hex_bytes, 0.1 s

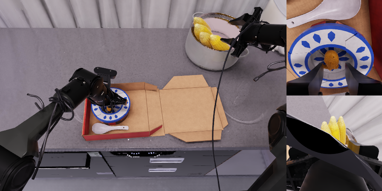R 304 478 556, -43 55 71, 41 -58 70, 60. L -128 641 361, 7 96 26, -97 1 25, 37. Camera 711, 0 85 52, 100 0 0

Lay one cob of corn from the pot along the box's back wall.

7B07A98A58687E682B4D28209047157E9722795933
